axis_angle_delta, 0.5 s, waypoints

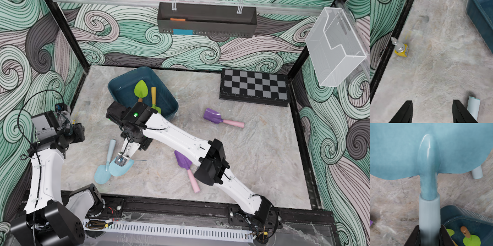R 214 157 160, 10 20 -97, 39 89 23, 21. L 258 411 155, 64 16 -75, 24 -97 0, 45. Camera -110 -36 893, 50 2 -87, 6 -100 1

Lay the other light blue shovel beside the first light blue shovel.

right position: 2.0 4.9 -8.9; rotation: 0.02 -0.25 0.97 20.0; gripper: 0.0
left position: 0.0 0.0 0.0; rotation: 0.48 -0.88 0.05 0.1; gripper: 4.6
